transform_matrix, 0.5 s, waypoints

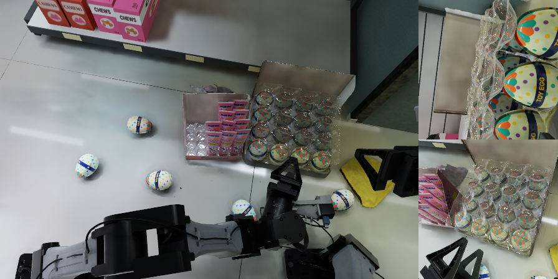R 180 -331 295, 68 31 -67, 16 -95 -28, 92. L 210 -228 102, 89 -44 -14, -23 -15 -96, 72. Camera 0 -4 785, 39 -4 -92, -2 -100 3
right matrix: 0.721 0.157 0.675 0.180 -0.083 -0.947 0.309 -0.331 0.688 -0.279 -0.670 0.295; gripper: 0.092
left matrix: -0.403 -0.225 0.887 0.210 -0.885 -0.152 -0.440 -0.228 0.234 -0.962 -0.138 0.102; gripper: 0.072

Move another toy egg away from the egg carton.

right matrix: 0.721 0.163 0.673 0.180 -0.075 -0.948 0.311 -0.330 0.689 -0.275 -0.671 0.295
left matrix: -0.406 -0.225 0.886 0.210 -0.882 -0.157 -0.444 -0.230 0.239 -0.962 -0.135 0.104
